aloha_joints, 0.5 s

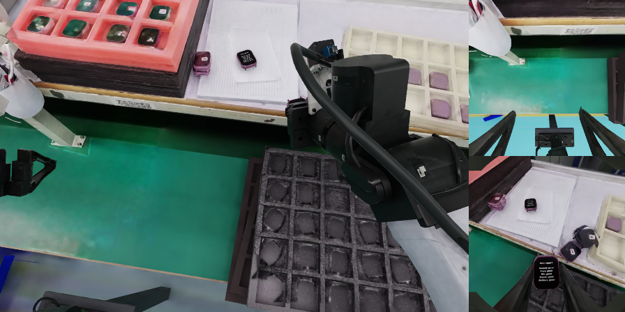R joints 25 100 106 -47 4 2, 444 -103 313, 71 27 -65, 36 -93 1, 39. L joints 13 77 98 -83 7 12, 277 347 312, 48 -1 -88, 0 -100 0, 92. Camera 170 -23 699, 40 6 -92, 14 -99 0
[0.232, 1.347, 1.717, -1.457, 0.125, 0.211, 1.00, 0.439, 1.739, 1.851, -0.824, 0.067, 0.041, 0.42]

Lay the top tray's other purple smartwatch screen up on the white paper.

[0.232, 1.347, 1.717, -1.457, 0.125, 0.211, 1.00, 0.430, 2.026, 2.167, -0.724, 0.083, 0.039, 0.00]
